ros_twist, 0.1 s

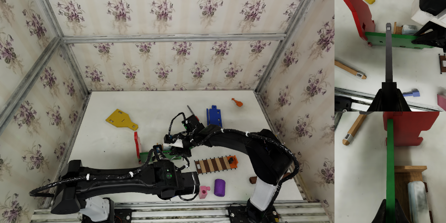R 263 27 76, -4 70 -71, 100 6 0, 11. L 126 82 173, 58 12 -81, 18 -98 -2, 20. Camera -149 59 875, 64 -2 -77, -2 -100 0

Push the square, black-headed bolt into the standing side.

right_twist: {linear: {x: 0.000, y: 0.000, z: 0.000}, angular: {x: 0.00, y: 0.00, z: 0.00}}
right_gripper: {position: 0.000}
left_twist: {linear: {x: -0.065, y: 0.020, z: -0.132}, angular: {x: -0.01, y: -0.13, z: -0.21}}
left_gripper: {position: 0.007}
